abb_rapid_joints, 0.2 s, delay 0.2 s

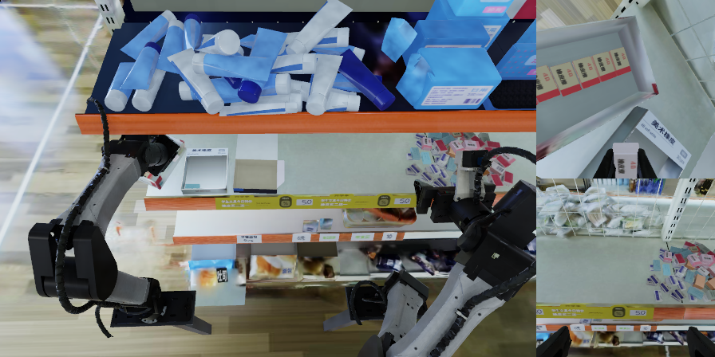R joints -42 38 66 -66 -33 -26, 188 -353 263, 86 -3 -50, -1 -100 5, 93. L joints -5 86 66 -36 -1 -54, 386 282 98, 56 -3 -82, 63 -64 45, 19. Camera -111 25 824, 49 -3 -87, -3 -100 1
T_ROB_R: MoveAbsJ [-41.9,38.1,66.4,-65.7,-33.4,-26.0], vmax, fine, tool0;
T_ROB_R: g_MoveTo 93.2;
T_ROB_L: MoveAbsJ [-4.7,85.8,65.9,-35.8,-0.8,-54.1], vmax, fine, tool0;
T_ROB_L: g_MoveTo 18.9;

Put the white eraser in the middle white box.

T_ROB_L: MoveAbsJ [-13.5,91.0,68.9,-39.0,-1.6,-54.0], vmax, fine, tool0;
T_ROB_L: g_MoveTo 5.9;
